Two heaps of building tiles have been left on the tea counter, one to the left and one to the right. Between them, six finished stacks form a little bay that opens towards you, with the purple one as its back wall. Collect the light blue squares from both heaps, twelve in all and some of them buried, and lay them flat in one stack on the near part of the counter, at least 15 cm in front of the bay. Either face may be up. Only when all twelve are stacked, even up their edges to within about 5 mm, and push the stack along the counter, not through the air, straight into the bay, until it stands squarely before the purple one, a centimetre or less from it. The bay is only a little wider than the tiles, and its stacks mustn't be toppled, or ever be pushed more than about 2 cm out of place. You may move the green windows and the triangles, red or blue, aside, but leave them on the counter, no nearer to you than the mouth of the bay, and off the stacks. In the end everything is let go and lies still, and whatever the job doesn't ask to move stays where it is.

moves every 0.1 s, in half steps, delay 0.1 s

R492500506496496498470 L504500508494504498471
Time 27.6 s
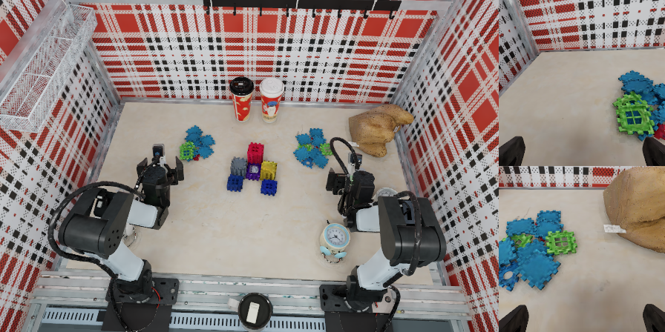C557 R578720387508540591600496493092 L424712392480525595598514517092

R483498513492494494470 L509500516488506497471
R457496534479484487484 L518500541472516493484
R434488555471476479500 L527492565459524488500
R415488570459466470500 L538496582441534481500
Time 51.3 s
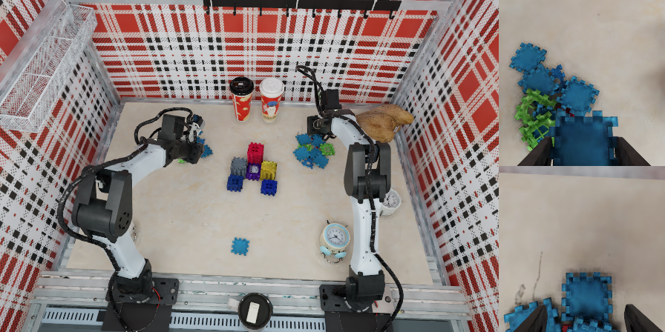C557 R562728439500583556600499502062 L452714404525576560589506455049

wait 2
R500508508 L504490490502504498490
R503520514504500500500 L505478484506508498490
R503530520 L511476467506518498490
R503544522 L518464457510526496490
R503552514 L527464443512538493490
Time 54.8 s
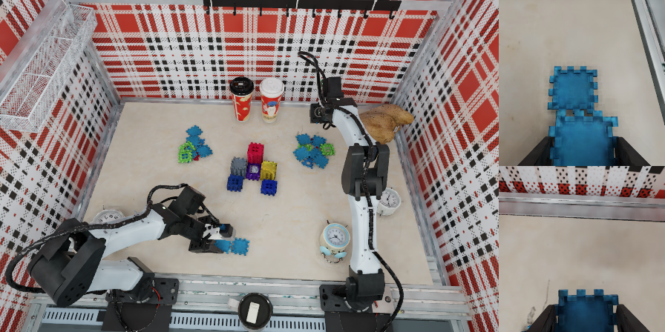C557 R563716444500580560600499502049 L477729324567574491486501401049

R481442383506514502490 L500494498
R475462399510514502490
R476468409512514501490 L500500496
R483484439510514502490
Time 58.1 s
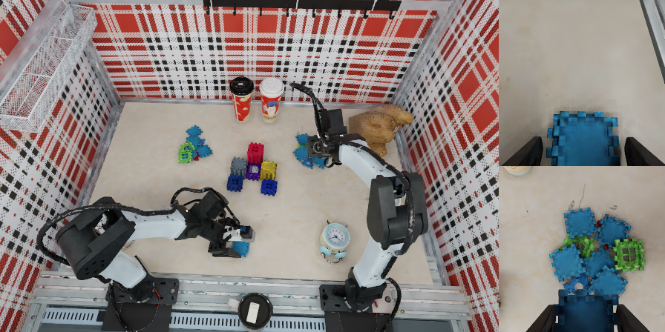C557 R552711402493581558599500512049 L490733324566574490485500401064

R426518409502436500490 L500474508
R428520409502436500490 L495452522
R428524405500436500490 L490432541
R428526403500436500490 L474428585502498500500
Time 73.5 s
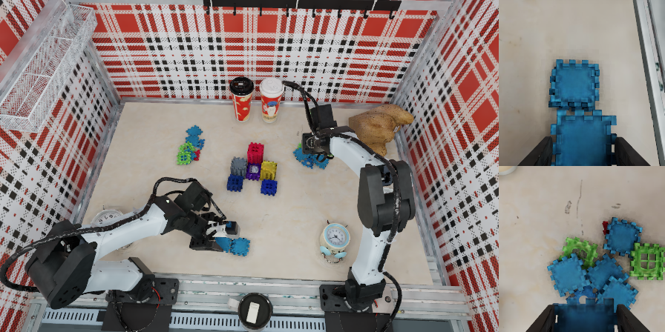C557 R552715409500584554600499502049 L477724324557582492487499401048

hold
hold
L514500501
L526500503
L558500507
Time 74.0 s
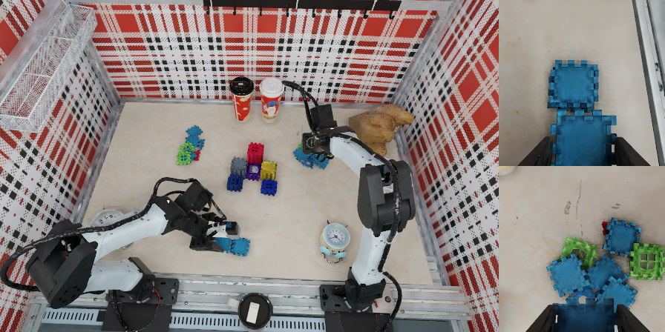C557 R552715409500584554600499502049 L477725323556582490486498401048

L585494518
L583502530508496496490
L568512537510492494490
L538518534510490494490
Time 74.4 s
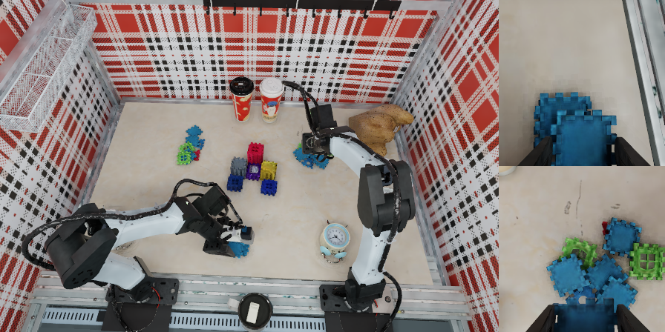C557 R552715409500584554600499502049 L487728321554583485482494402048

L523516531510490496490
L515508525510492496490
L507504520508494498490
L505502516508496500518
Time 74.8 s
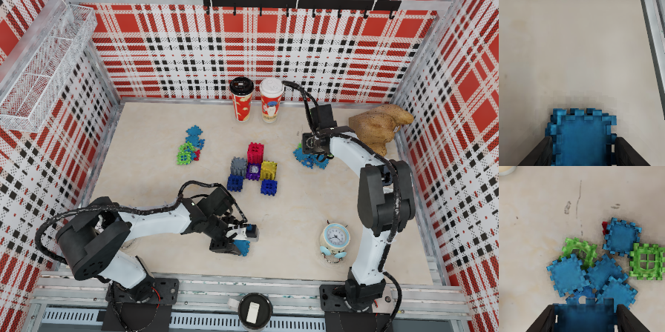C557 R552715409500584554600499502049 L490731323557581488485496401048

L503500514506496502518
L501502512506496502513
L501502512506496502500
L500502510504496502500
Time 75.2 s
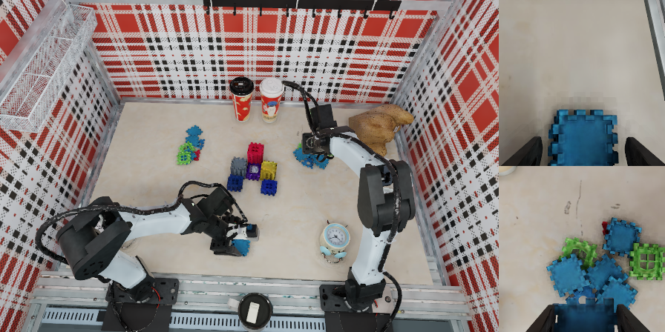C557 R552715409500584554600499502049 L490731324557581489486497401065

L500502506
R494488492504496502490
R489474486506492502490
R481470471508482502490 L500486500
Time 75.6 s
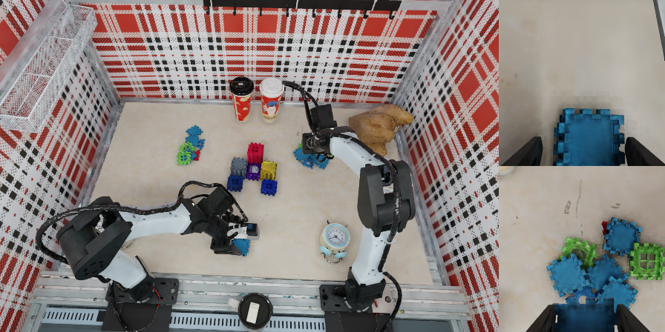C557 R552715408500584554600499502049 L490731325557582491487499401065

R470464463512476501490 L500474500
R460474450510466502490 L495452512
R452486446510460502490 L491430528
R443498433508450502490 L479420571502498496500
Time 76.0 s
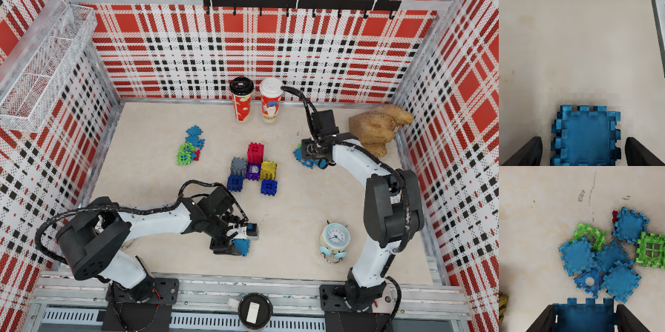C557 R548713401494583555599499512049 L490730325555583491487497401065

R436502423508444500490 L459428602502494496500
R430502417508438500490 L443442615498474498500
R426498417508436502490 L439454611494456500500
R426500415508436504490 L444458599492440500500
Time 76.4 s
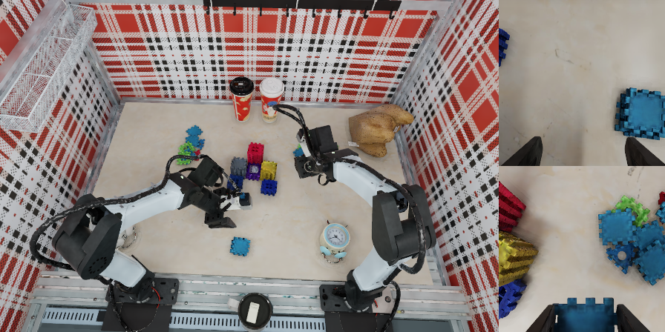C557 R540715387480584551593499537049 L484719345558582502501502400065

R428504411508438504490 L450456600492426498500
R430506409506438502490 L453456606494414500500
R430506409506438502490 L451454614496406500500
R430508409506440504490 L450452626500402498500
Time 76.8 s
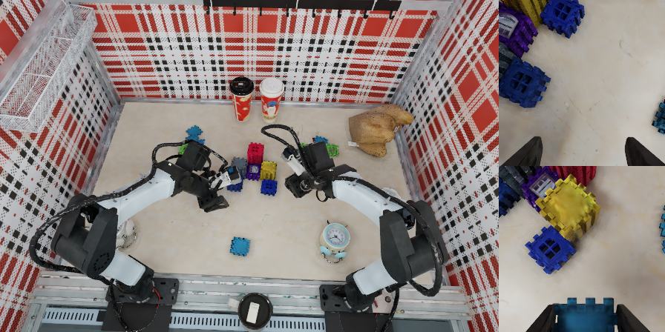C557 R530717372466583543578499563049 L476715359553583519536498407065

R432512403504442504490 L446454635502398498500
R434512403504444504490 L442462639502396498500
R434508405504444504490 L440466639504396498500
R434506405504446504490 L436470641504396500500
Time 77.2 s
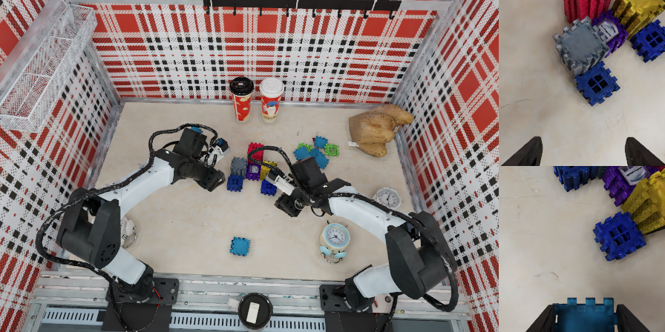C557 R520719356455583532557499582049 L470711377537584540575498434065

R436506403504448504490 L432472641506396500500
R440508407502452504490 L426482641506394500500
R446510412502458504490 L420492636504394500500
R450510422502464504490 L414508636502394502500
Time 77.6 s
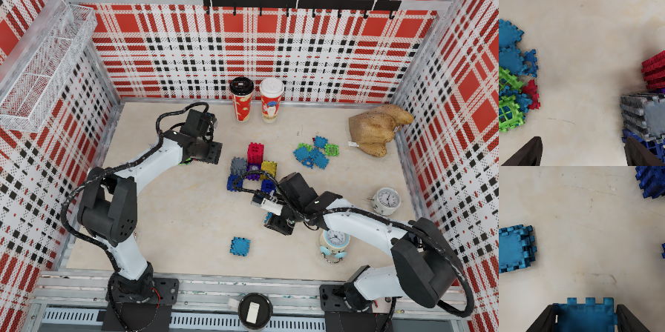C557 R510721341448583520533498594049 L463709399514583554597499476065

R455510428502468506490 L410520636500394502500
R459510438502476506490 L408530628500396504500
R461512444502484506490 L407534618498400504500
R466510453502490506490 L416540590496420506500
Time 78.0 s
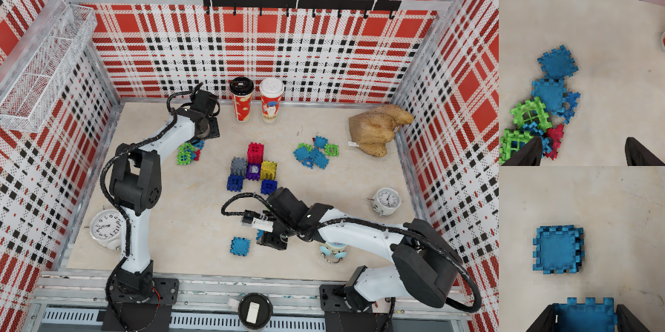C557 R503723329446583511517498599049 L455714424488583555597498525065

R470510463502496506490 L423544568496436506500
R477508477 L430554541492456508500
R481508481500502504490 L438558539492468508500
R488506493 L447548528494478508500
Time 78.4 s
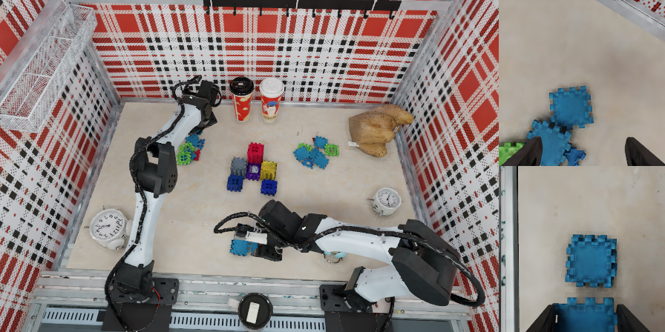C557 R499725322444582508511498599049 L447722439473583549585497552065

R494506498 L455538520494484506500
R498506502 L464518506494488506500
R500508500 L472500501498492506500
R500508500 L476494497498494506500
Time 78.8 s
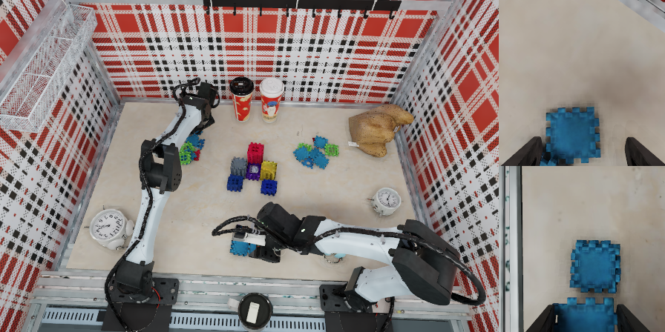C557 R497725321443582509512498599049 L444729443470583546582498558065

R500508500 L476496495496494506500
R500508500 L476496495496494506500
R500506500 L476496495498496506500
R500504500 L478500495498496506500
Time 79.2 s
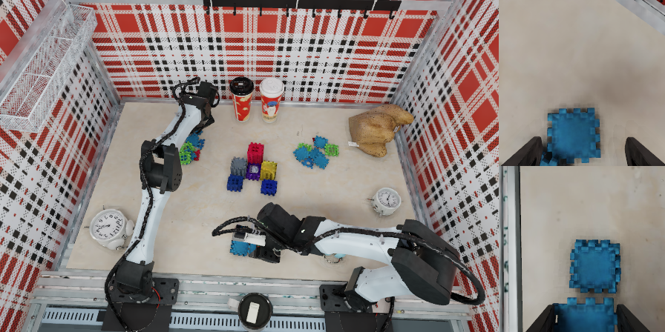C557 R497725321443582509513498599049 L443728443469583546581498558065

L484504495496498504500
L492494498
L500492500
L502494502
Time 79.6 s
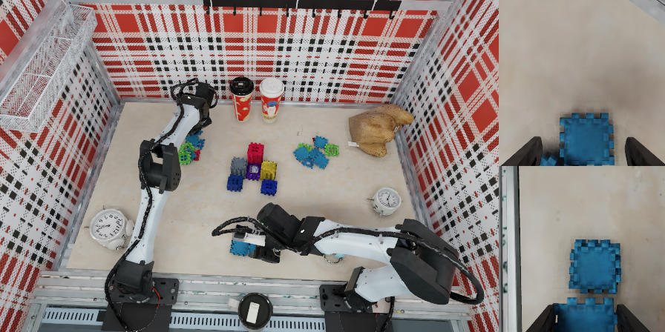C557 R497726321443582509513498599049 L441729442466583543580501560065

L504494504
L504496504
L504496502
L502502500
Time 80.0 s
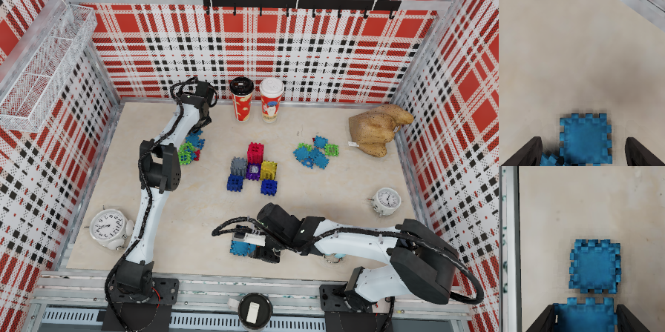C557 R497726321443582509513498599049 L441727443466583544580501560065

L502508498
L502508498
L502508498
R488500505 L500520502500500502500
R476498509 L498532506502498504500
R445494521 L496542508
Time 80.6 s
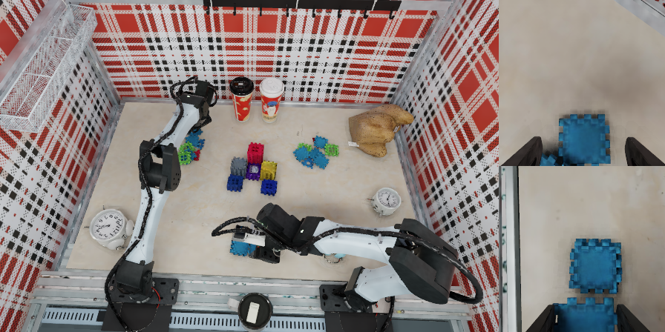C557 R497727321444583508513498599049 L441728443466583544580501560065

R416480536502502502490 L497548512504498504500
R418488536504502506490 L498544510
R439506529504504506490 L500538510
R471520515 L500524508
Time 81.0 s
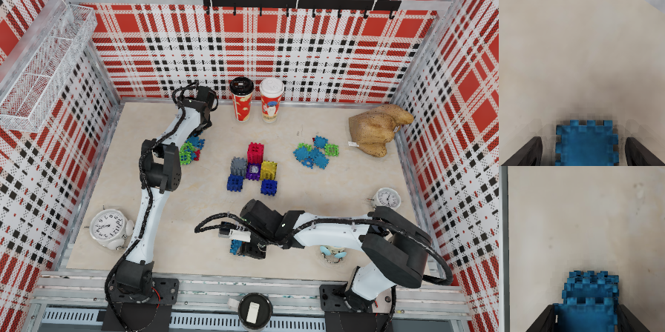C557 R488728324445583508512499599049 L440734443465582544580502560065

R483518513 L500514510
R484504511504502506490 L500510506
R490500506 L500508504
R494500504502500502517 L500508502
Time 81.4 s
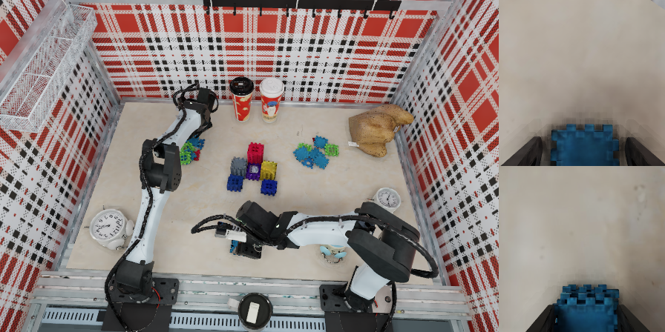C557 R485731326445583509513498599049 L440735444465582545580501561065

R498500502500500502517 L500508502
R498500502500500500512 L500506502
L502506500
L502506500
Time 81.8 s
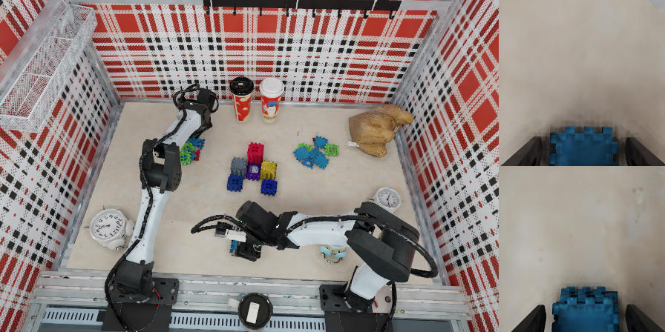C557 R485731326444583509513498599064 L440735444464581546579501561065

L502506498
L502506498
L502506498
R498480502500500502500 L502506498
R496464502502500504500 L502506498
R505444514 L500506498
R513422525 L500504498
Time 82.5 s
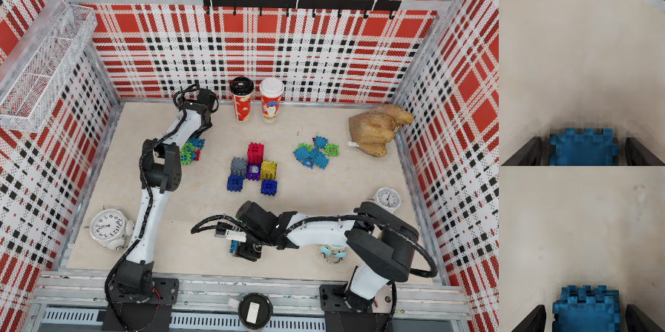C557 R485730326445583509513498599064 L440735444464581546579501561065

R539420558502502504500 L500504498498500500472
R568432583500502502500 L502506498498500500472
R589444600502514496500 L502504498498500500485
R595446600504522494500 L502504498498500498489
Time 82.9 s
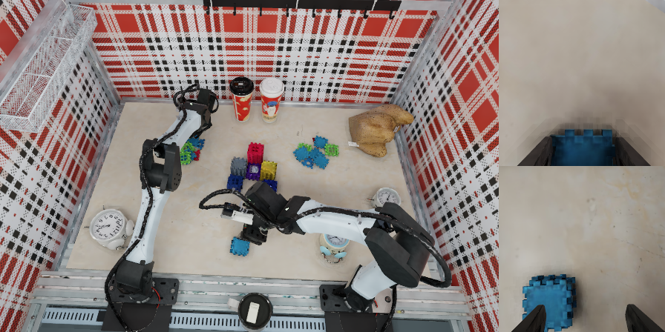C557 R492721338444582515520496598064 L440735444463581546579501561048

R587436600508534494500 L500504498498500498489
R585430606512546495500 L502504498500500498489
R589432616514556493500 L504494498
R596440622514562491500 L504484498
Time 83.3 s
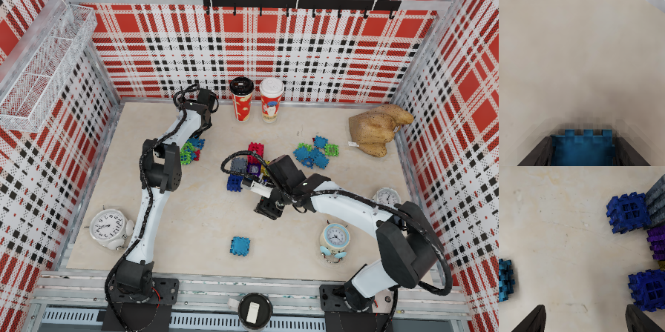C557 R507712359452582531543491590064 L440735444463581546579501561049

R600452628514566491500 L502466500498502498490
R602466632514570491500 L500448500498504498490
R602500632512568491500 L500374500508508498490
R602518634512568491500 L500302498516512497490
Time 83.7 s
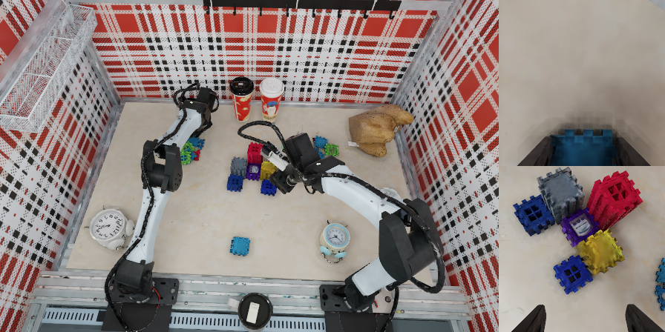C557 R520707377467581549567484573064 L440734444464582544580502560049

R596528634516562493500 L501300474518524497490
R590526634520560495500 L502304452522536497490
R573524617520546497500 L498354418518546499490
R559522603520536499500 L505392426524552497490
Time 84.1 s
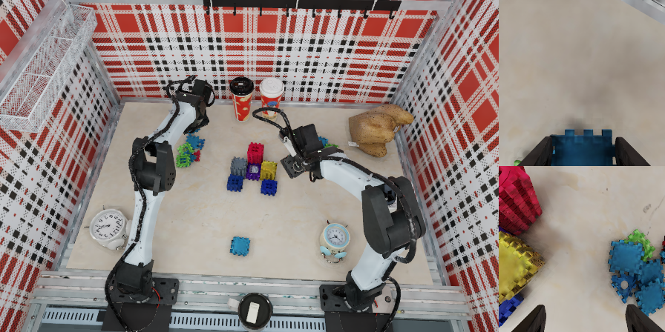C557 R535716395488581557584479549064 L440720435469584544586505551049

R548524588516524501500 L511426437526552495490
R542530580516516501500 L511442441524552495490
R533522565514510501500 L511460467522542495490
R524514553512508501500 L509472486518532495490
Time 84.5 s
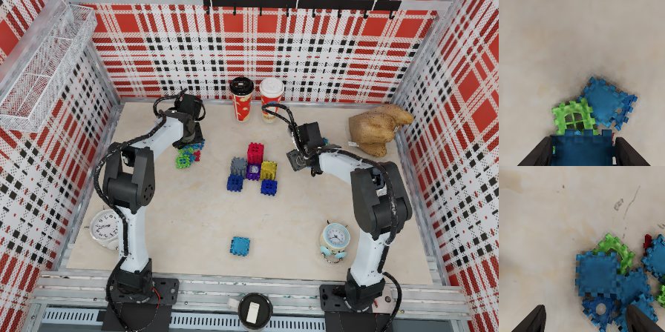C557 R543725406496580560590476538064 L440720417481586547596505528049

R512494540512504501500 L509462512520520495490
R505482532512502501500 L505454518520512497490
R503478524510500500500 L501442522522506497490
R503480520508500500500 L499440522522504497490
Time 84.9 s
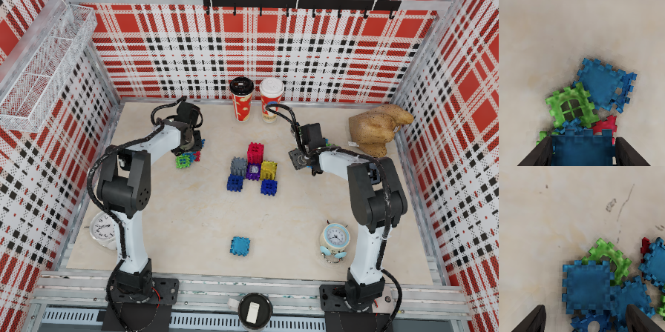C557 R545728410496578562590476535064 L442723414487586549598505518049

R505482516506502500500 L499442518520502497490
R505484516 L497442516518502495490
R505488512 L497446514516500495490
R504494508 L496454510514500497490
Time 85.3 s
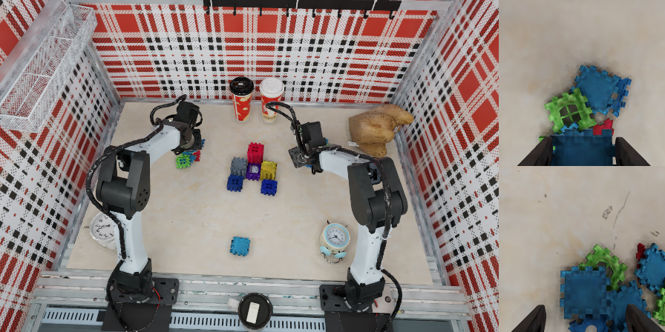C557 R545726411496577564591476535064 L442720415488585552598503517049

R504500502 L500472506508500498490
L500494502
L500506498
L500508498
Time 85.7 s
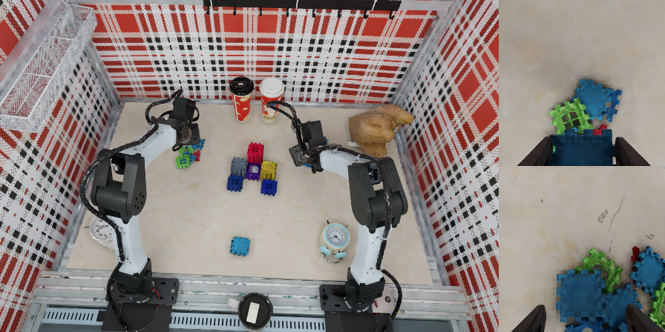C557 R545725412497576565591475534064 L441714417489582557599501517049

L500508498
L500508498
L500508498
L500508498
L500508498
L500508498
L500508498
R500512504 L502492492502504500490
R498524510498500502500 L505476488506508500490
R501536512 L511472473508518500490
R499538514 L519458467512526497490
R497528512 L526454461514536497490
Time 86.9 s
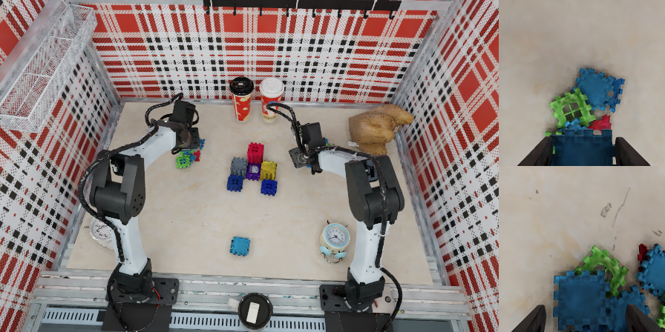C557 R546731413498578563591475534064 L441717413491583554599502513049

R494518510504498504500 L534458460516544497490
R494506508504498504500 L544472448514554497490
R496506502 L551482436512562497490
R498506496 L557484429510568498490
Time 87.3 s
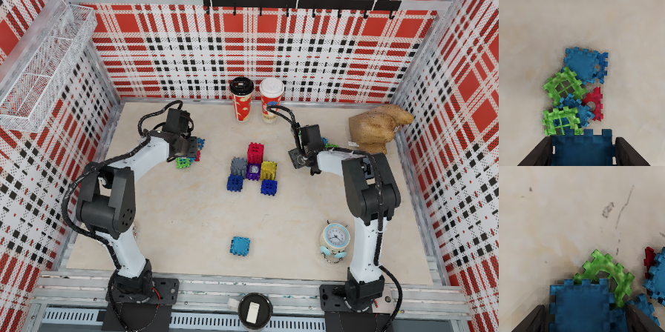C557 R546733414498576565591475533064 L444715403502583556600502494049

R498506494 L559480429512570497490
R498506494 L561480429512572497490
R498508494 L563484425512574497490
R498508492 L564488419510574496490
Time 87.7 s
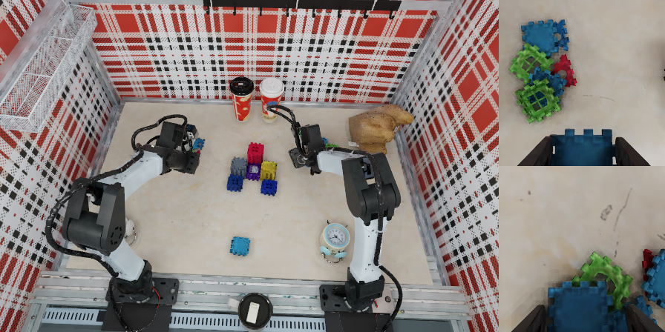C557 R546733415497576565591475533064 L450716389522583551591501460049

R498508492 L562492415510574496490
R500506494 L562494409508574496490
R500506494 L562496405506576496490
R500504494 L561498399504576496490
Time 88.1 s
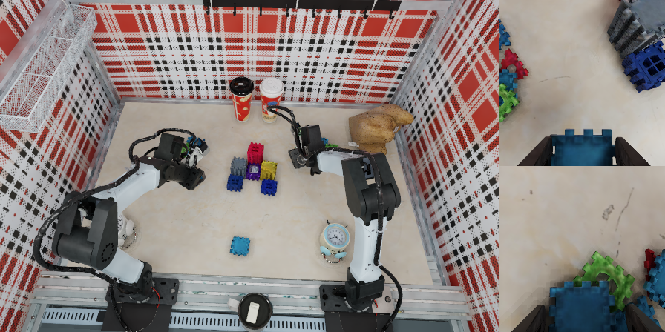C557 R546733415497576565591475533064 L456717378536583543576501435049

R500506494 L559502393502576496490
R500506494496500500472 L557502387500574496490
R500504494498500500472 L557500383500574496490
R500502498498500500485 L555500381500572494490
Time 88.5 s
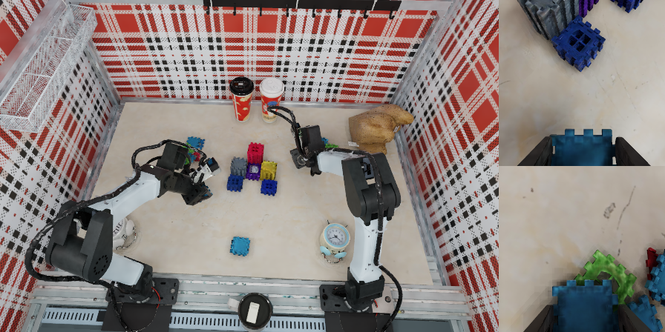C557 R546734414496576565591476533050 L463718363548583528549501413049

R500502498498500500489 L555500379500572494490
R500502498498500500489 L549502382500568494490
R500502498498500500489 L547502386500564494490
R498482498500500500490 L541502396500554494490
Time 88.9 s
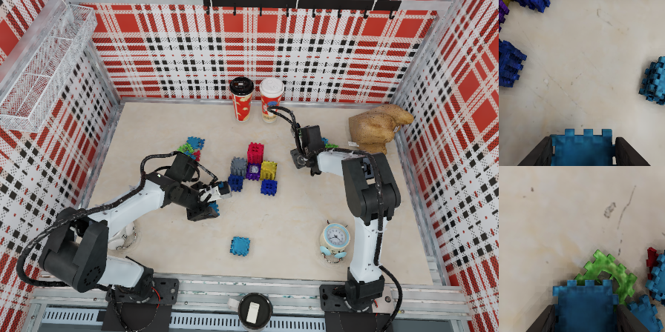C557 R546734414496576565591476533049 L471720347555583510517501401049

R498462500502500502490 L536502404500546494490
R496428502506502502490 L530504415498532494490
R496396504508502504490 L529506423498524494490
R496356506512508505490 L525506433498516494490
